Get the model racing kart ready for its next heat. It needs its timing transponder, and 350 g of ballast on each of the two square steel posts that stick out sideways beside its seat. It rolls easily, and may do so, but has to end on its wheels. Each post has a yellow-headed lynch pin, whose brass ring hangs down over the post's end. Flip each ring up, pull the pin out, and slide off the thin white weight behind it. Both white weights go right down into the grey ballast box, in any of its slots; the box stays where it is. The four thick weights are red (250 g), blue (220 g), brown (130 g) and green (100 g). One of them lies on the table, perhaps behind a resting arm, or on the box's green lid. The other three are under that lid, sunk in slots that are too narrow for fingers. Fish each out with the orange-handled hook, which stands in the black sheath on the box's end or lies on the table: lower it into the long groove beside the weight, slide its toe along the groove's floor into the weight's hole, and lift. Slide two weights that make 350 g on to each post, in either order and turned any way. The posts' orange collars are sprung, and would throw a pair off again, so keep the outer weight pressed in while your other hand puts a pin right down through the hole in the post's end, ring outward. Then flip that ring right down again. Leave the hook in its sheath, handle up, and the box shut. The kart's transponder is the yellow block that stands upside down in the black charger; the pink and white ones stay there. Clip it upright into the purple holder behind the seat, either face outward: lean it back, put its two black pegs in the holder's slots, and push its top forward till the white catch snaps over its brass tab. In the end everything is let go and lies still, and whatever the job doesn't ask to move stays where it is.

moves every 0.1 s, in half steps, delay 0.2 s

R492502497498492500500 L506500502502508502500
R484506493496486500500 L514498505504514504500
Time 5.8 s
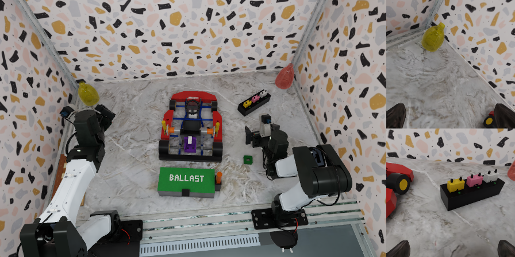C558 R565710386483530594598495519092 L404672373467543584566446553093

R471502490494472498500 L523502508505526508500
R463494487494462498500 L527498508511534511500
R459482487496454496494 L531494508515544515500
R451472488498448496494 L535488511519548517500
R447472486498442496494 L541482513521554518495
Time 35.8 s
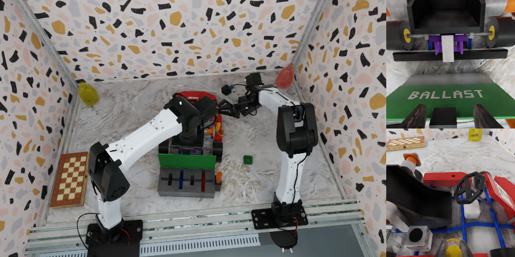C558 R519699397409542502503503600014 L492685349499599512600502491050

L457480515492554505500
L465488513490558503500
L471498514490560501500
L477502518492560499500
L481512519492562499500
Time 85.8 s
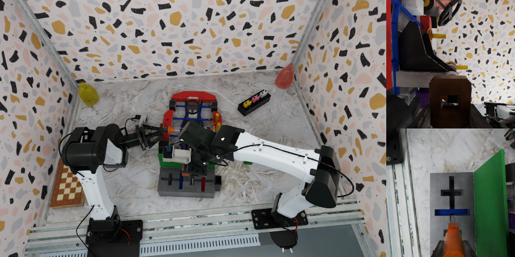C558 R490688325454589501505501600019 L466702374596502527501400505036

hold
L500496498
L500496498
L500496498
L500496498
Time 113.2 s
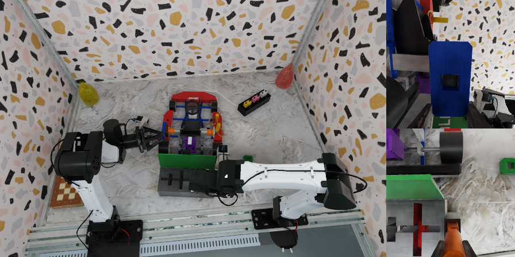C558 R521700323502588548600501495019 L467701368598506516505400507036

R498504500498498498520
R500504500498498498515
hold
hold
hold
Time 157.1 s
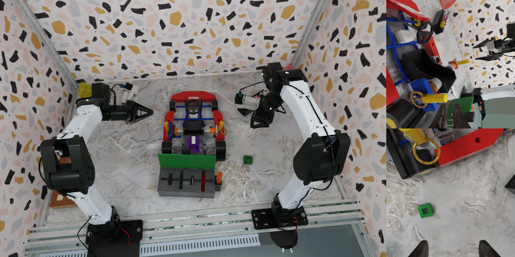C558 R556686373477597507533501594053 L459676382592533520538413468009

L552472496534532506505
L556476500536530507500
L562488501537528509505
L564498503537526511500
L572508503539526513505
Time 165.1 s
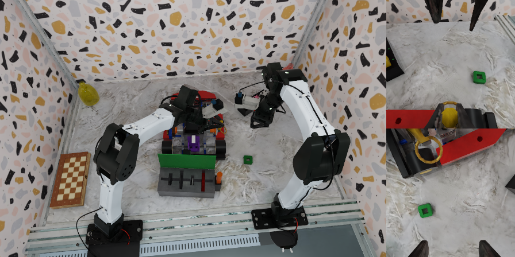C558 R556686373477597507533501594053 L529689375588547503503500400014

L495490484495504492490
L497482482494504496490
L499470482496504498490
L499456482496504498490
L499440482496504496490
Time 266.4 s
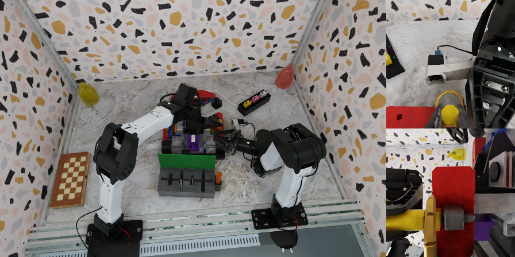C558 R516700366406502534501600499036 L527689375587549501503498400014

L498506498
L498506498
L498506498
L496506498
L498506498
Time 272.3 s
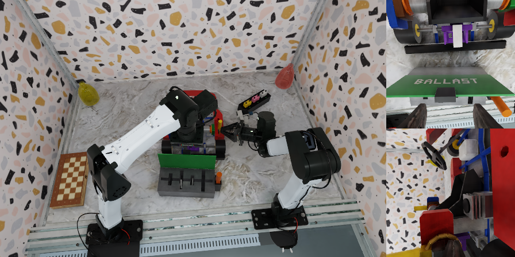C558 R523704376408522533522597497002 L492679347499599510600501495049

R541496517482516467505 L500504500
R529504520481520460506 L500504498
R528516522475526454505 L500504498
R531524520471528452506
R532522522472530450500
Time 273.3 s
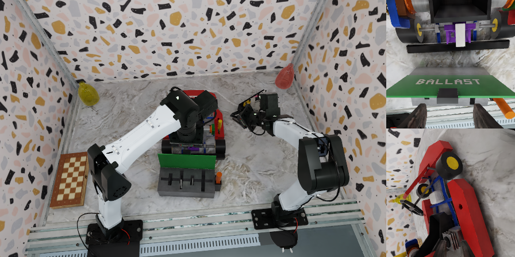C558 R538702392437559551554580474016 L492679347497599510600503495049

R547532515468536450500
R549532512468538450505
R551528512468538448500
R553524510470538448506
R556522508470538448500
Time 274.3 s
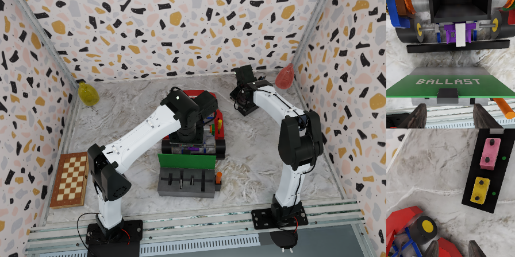C558 R548701412497585552570539441032 L491679347497599510600503495049

R552514474475526460500
R548510471475524462500
R541506481479522464500
R536508477480516468500
R534510468478514472506
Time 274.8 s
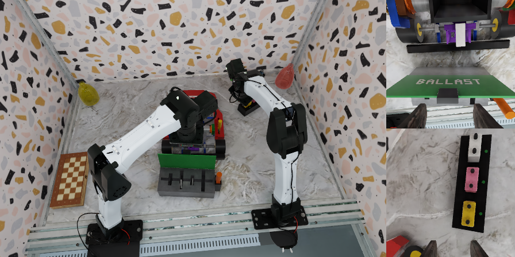C558 R554703418523586545566520427036 L491679347497599510600503495049

R532508470480514472506
R530506478482514475500
R528506474482512475500
R526508470482512477500
R524506470482510479500
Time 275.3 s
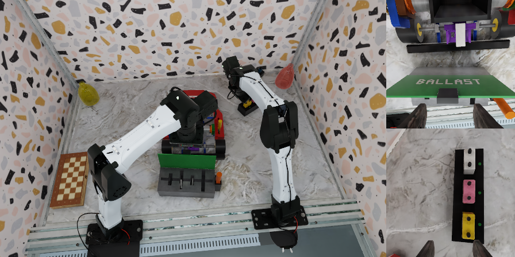C558 R556703421536584540561511422041 L491679347497599510600503495049

R522504470483508481500
R520504467485506483500
R519504463485504485500
R517504465485504485500
R517506465485504485500
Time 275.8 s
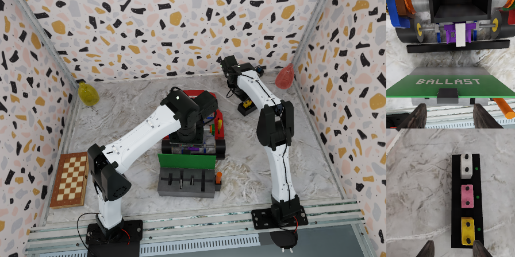C558 R558703422540583538559508420041 L491679347497599510600503495049

R517504465485504487500
R514506469485502489500
R512506475487502491500
R509504481490502493500
R505502488494500496500
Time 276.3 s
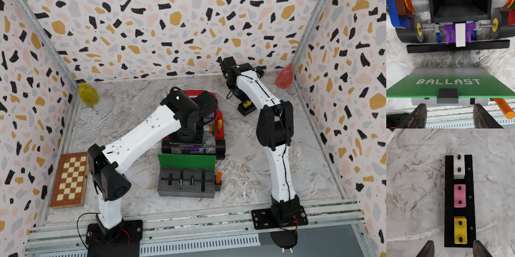C558 R558703420544583535558504419041 L491679347497599510600503495049

R502500494
hold
hold
hold
R498512506502500502500 L500508496
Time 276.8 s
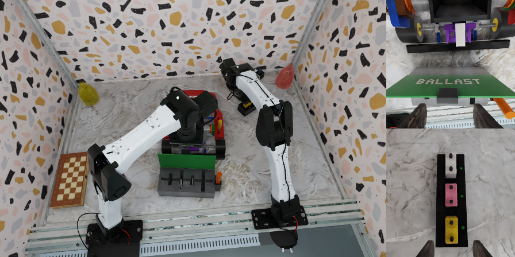C558 R560704418547583531558498418041 L492679347497599510600503495049

R499526510 L499516490
R499546510 L497524486502498498495
R503562510 L499520486504498494495
R505562510 L502512496507498492500
R507554513 L508508505507498492500
R505542512 L509510509507498492500
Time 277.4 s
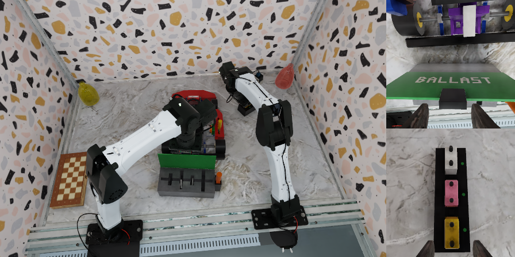C558 R560709418547583531558498418041 L490685343494600507600506494045

R505538510 L508510507504498494500
R503526510 L506504504504498494500
R503518508 L506494506504498494500
R503512508500498502495 L504492504504498494495
R506512504498498502495 L504492504504498496495
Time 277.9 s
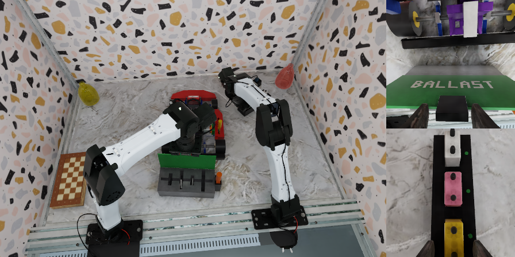C558 R560715418547583532558499418041 L490689343495600508600506494045

R506512504498500502495 L502492504504498496495
R506512502498500502495 L502492502502498496495
R504510500498500502495 L502492502502498496495
R500506500498500502495 L500494502502498498495
R498504498498500502495 L500496502502498498495
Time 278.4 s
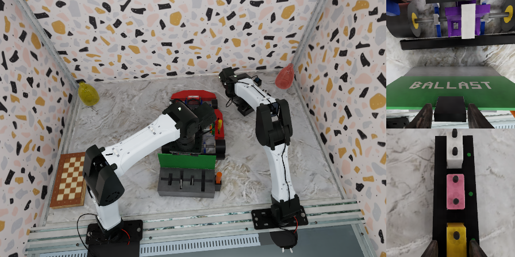C558 R560716419546582532558499418033 L490688344496600509600504495037

R496502498498500502495 L500498502500498500495
R496500498498500502495 L500500502500500500495
R498500498498500500495 L500500500500500500495
R498500498498500500495 L500500500500500500495
R498500498498500500495 L500500500500500500495
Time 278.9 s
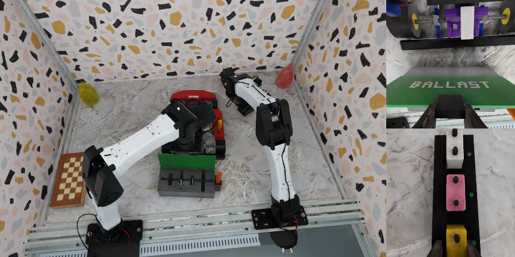C558 R560717420546583532558500418024 L490688344497599510600503495029

R498500498500500500495 L500500500500500500495
R498500500500500500495 L500500500500500500495
R498500502500500500495 L500500500500500500508
R498500502502500502495
R498500502502500502495
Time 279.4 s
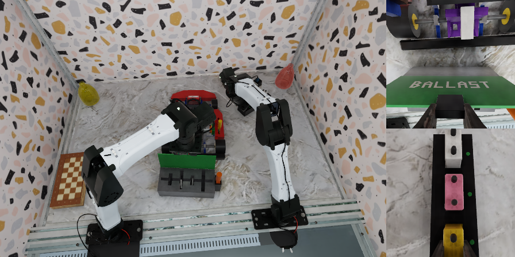C558 R561717419546583531558498418018 L490688344497599510600503495028

R498488498500500500508 L501500488
R500476496 L500500476500498500500
R500458496498500500500 L500502448
R502442496 L500506422500498498500
R502444498 L501508428
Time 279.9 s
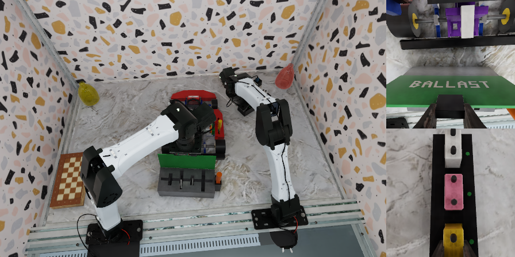C558 R561716419546583531558498418018 L490687343498599511600503496028

R504444496 L501522426
R502440498 L503532430
R502444498 L501534434
R502452498502500498500 L505548438
R506464494 L504558444
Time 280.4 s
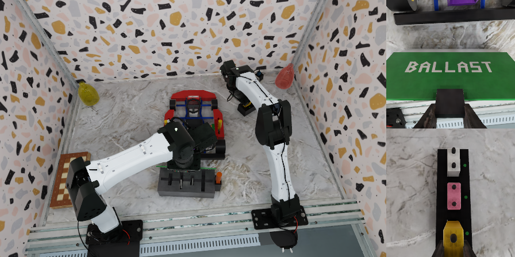C558 R560707420545584531558498419018 L490689328498599512600502496028

R506472494 L504558450498500500500
R506476498 L503568458
R504482498 L502572468
R504488498 L502562478
R504486500 L503556488502500500500
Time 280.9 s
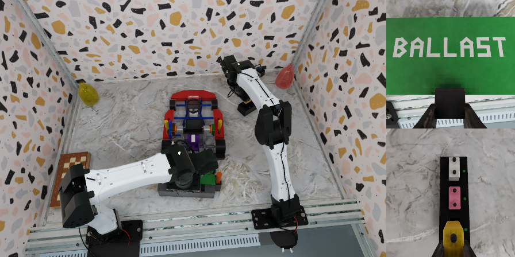C558 R560703420545584530558498419018 L489699316498599510600503495028

R504486502 L502548496
R504486502 L502536500
R504486502 L500532502
R504490502 L500528504
R504490502 L496524504
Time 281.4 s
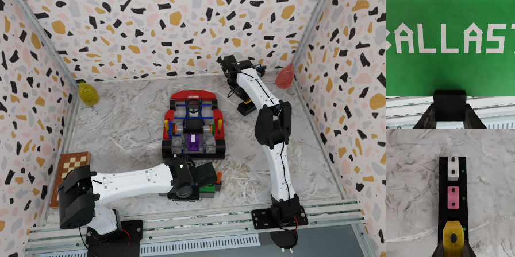C558 R560702419545584530558498419018 L489709312498599510600502496028

R504492502 L498516504
R504494500 L498510506
R504494500 L496510506
R504496500 L496510506502500504523
R502496500 L496510506502500504523
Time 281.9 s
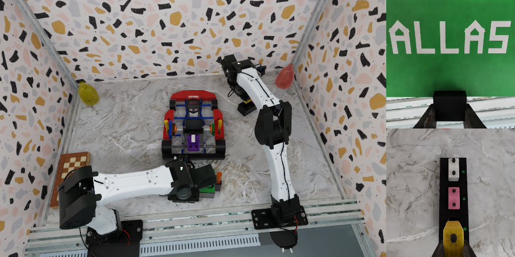C558 R560702419545584531558498419018 L489711312499599510600502496028

L496508506502500506512
L494508506
L494508504
L496506502
L494496500
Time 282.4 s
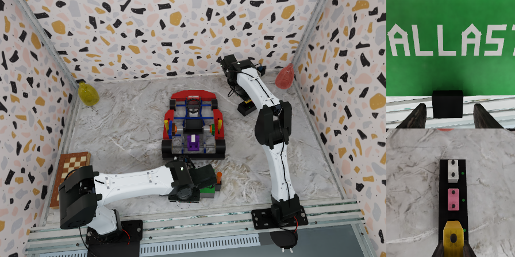C558 R561701420546583531558498418018 L489711312499599511600501496050

L492486499
L494478500
L498472500
L504466502
L506466502
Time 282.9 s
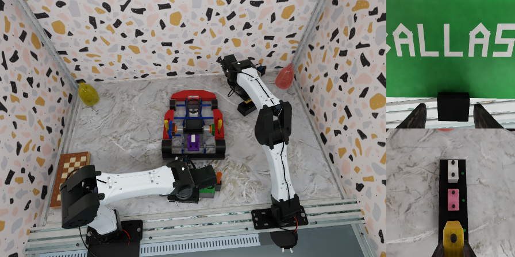C558 R561701420546583531558498418018 L488712312496599511600504495050

L504468502
L502468500
L502472500
L502478500
L502480500
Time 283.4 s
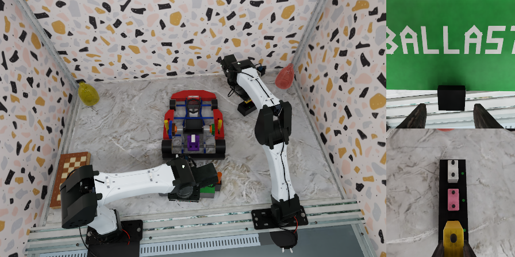C558 R561701420546583531558498418018 L488708312496599511600505495050

L504482500
L504482502
L504482502
L504484502
L502488500
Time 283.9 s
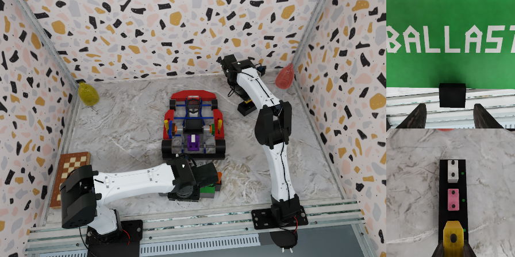C558 R561701420546583531558498418018 L488708312495599511600505495050

L500492500
L500494500
hold
hold
hold
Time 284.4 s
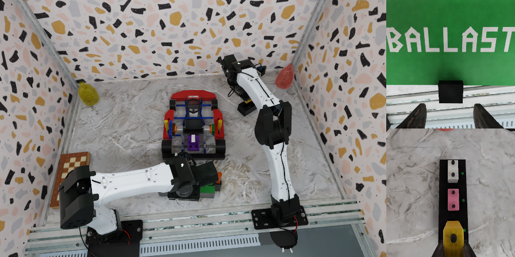C558 R561701420546583531558498418018 L489706312497599511600504495050

hold
R494498494501500508490
R491498487499502514490
R482490473498502528490
R475476464499504540490
R470466450498506550490
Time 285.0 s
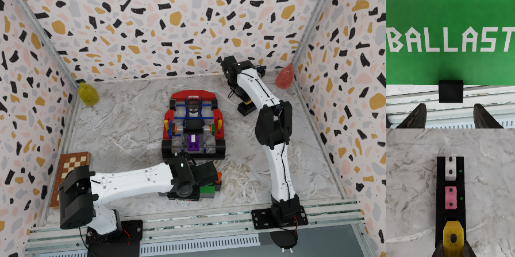C558 R561702418546584530558497419018 L489706312497599511600504495050

R470460448498508556490
R466462445496508560490 L508496505503500492500
R462466443493508562490 L513492509505500486500
R458468441491508562490 L523480520510500475500
R456468439489508563490 L528474526514498467500
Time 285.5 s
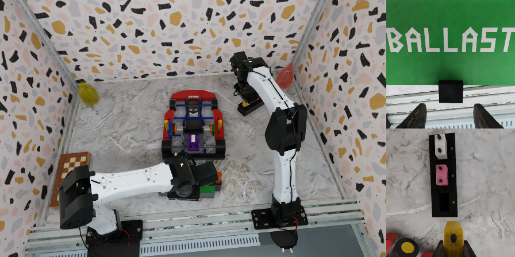C558 R557695409523594527555511417018 L489705313498599511600503496050

R455464437489506563490 L532470532519498461500
R455462437489506563490 L537470539521498455500
R455458435489506563490 L543470545523498454500
R453458436489506563490 L546470552524498452500
R453458436487504563490 L552466556526498450500
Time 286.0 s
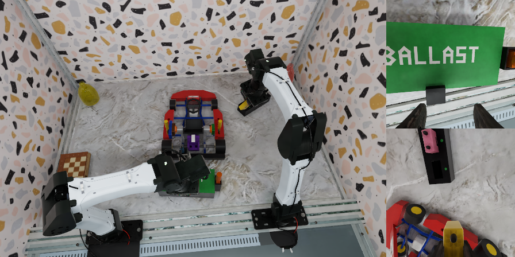C558 R553689399495597524546523414018 L492699317517597519599483497050

R452456438487504565490 L558464558526498448500
R452458438489504565490 L562462559526500446505
R453458436489504565490 L564458559528500444505
R450456440491504566490 L566454557528502442500
R450452448493504568490 L568448555528504442500
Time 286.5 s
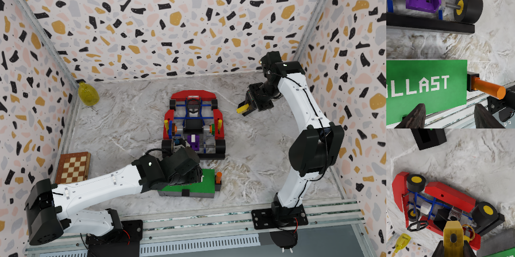C558 R549681385463591519531531410018 L498693328543583535589455497053

R451456450495504568490 L570442555528504440500
R453458450495504568490 L570438555529504438500
R453460450495504568490 L570438551531504438500
R453460452497502568490 L568438551531504438500
R455466455497502570490 L569442547531504438505
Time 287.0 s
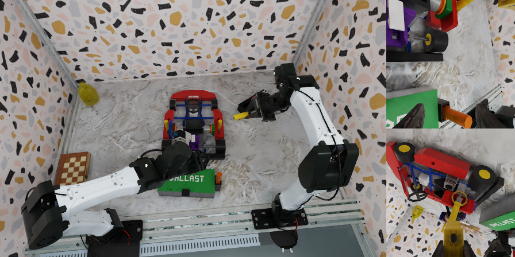C558 R544676373437576517516534407018 L506687339563561548573432492054

R457468457497502570490 L563440545529504438505
R466468473498500554490 L550446528524504452500
R468468478500500550490 L543444521521504453500
R471472480503498546490 L539448517521504457500
R476482474499500546490 L535462515519504461500
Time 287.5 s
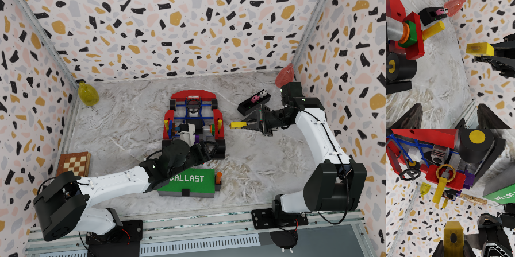C558 R540676363418555518501533406018 L514682348574535557553417482058

R481476485499498538490 L525474508512504471500
R483474491502498534490 L520476505512506475500
R483476491502496530490 L516474503510506477500
R483482485500496530490 L516484503509506481500
R485482485500496528490 L518490499507504482500
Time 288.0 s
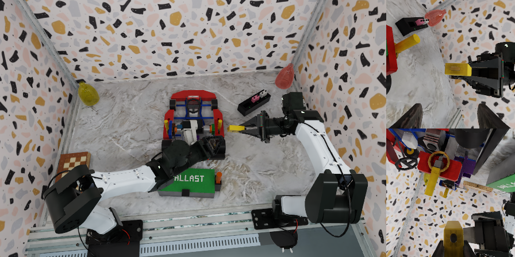C558 R537676359412542520494532405018 L519677352578519560540411476058

R487480489500496526490 L516492497507506484500
R489478489500496524490 L516492497507506484500
R489480489500496524490 L516490495507506484500
R491480491500494522490 L514492495507506486500
R490480493501494520490 L513494493505506488500
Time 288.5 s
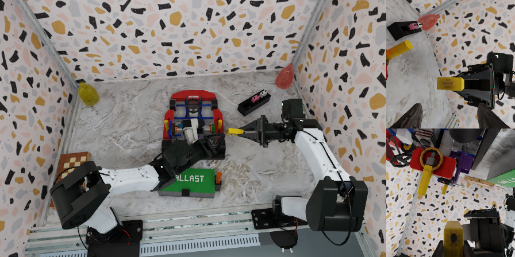C558 R536678357409537521490530405018 L520676353578513561535410474058

R492476497501494518490 L511494491505506490500
R492478497501494518490 L509496491505506492500
R492480495499494516490 L509498491503506492500
R492480495499494516490 L509500491503506492500
R492482495499494514490 L509500491502506494500
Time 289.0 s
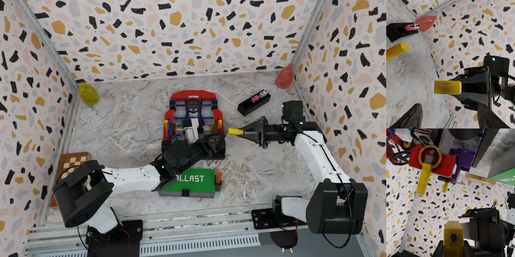C558 R536677356408534522489530405018 L521675354579510561532409473058

R494486496499494512490 L507500490502504496500
R496492496499496508490 L505496490502504496500
L502496494
L502498496
R500504502
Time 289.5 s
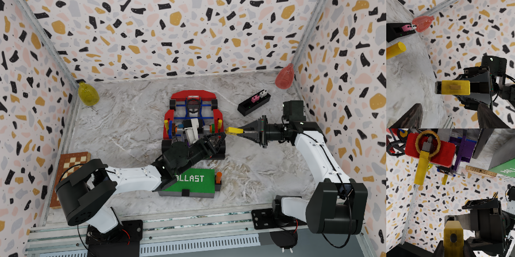C558 R535675355406528520489530405018 L521675354579507560530409472058

R500506502
R500504502
hold
hold
hold
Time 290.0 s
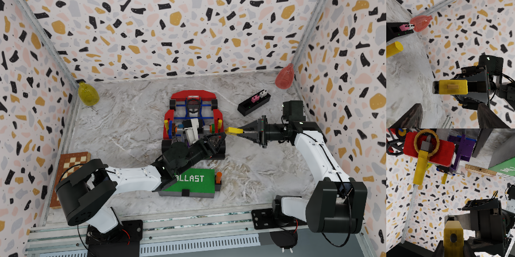C558 R535675355406527519489529405018 L521674354580506560529409471058

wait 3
L514504507498500504500
L525504512
L525502512
L525490514500500502496
L523484514
L525480516
L523484514
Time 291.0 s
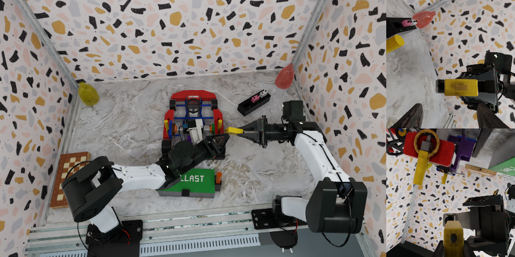C558 R535675355406527519489529405018 L525677355580509559531409472056

L519488513
L513488511
L513488513
L515486515
L515486515
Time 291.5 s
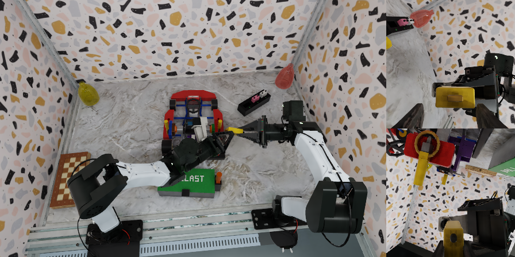C558 R535675355406528519489529405018 L528676356581510558531409472055

L511486511
L505486508
L504486506
L504486506
L504486506502498500491
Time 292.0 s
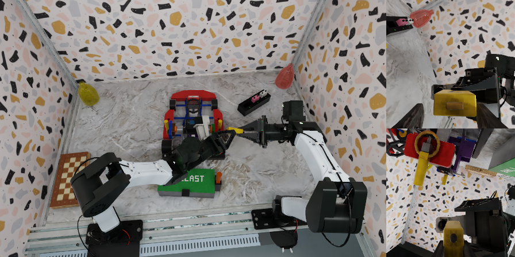C558 R535675356406528519489529405018 L530676357581510558531409472055

L504488506502498500491
L502494504502498500482
L500498502502498502482
L498500502502498502482
L500498500502500500482
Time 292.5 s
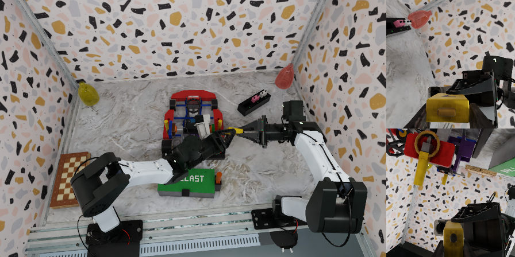C558 R535675356406528519489529405018 L531675358580509559531409472038

L500498500502500500491
L500498500502500500491
L500498500502500500491
hold
hold
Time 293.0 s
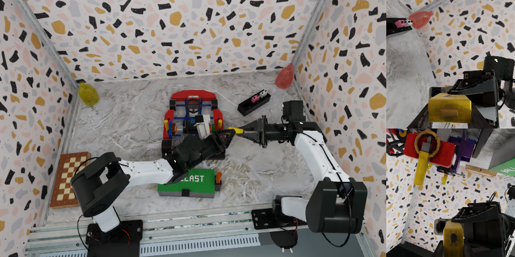C558 R535675356406528519489529405018 L531675358580510559531409472036

hold
R500500500500500500533
R500500500500500500533
R500500500500500500522
hold
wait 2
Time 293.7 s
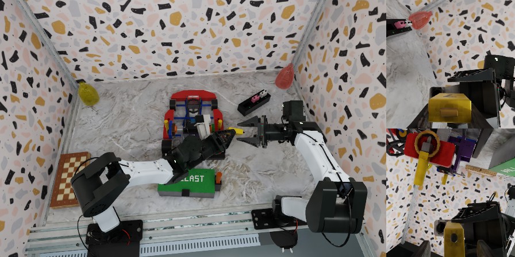C558 R535675356406528519489529405049 L531675358580510559532410471036

R509500493
R515498485500496500500
R529492482
R537486483
R540482481500496502500
R536482477500496504500
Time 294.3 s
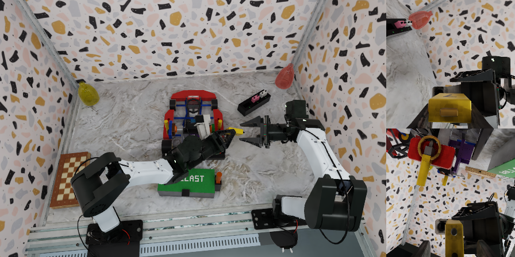C558 R539675356407529520489529405049 L531675358580510559532410471036

R526482476500494506500 L486504497502496506490
R518484477497494508500 L472510496503492512490
R505488480497496508500 L443512486506486525490
R499488482497496508500 L418514472508482533490
R495488486499498508500 L428502473508486529490
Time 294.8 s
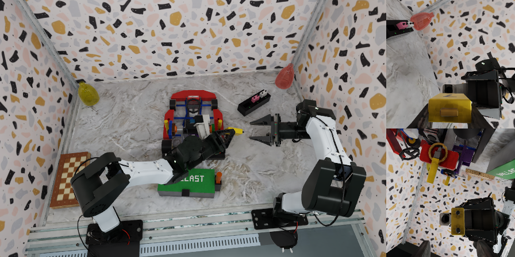C558 R546673356407531520489531405049 L530675358580510560532410472036

R492494497502496502500 L428498475512482533490
R491502509504494498500 L424512474511478541490
R480514527509486489500 L414528470510474551490
R469526542511480481500 L410528471512472553490
R464534554514474471500 L417532480512472555490
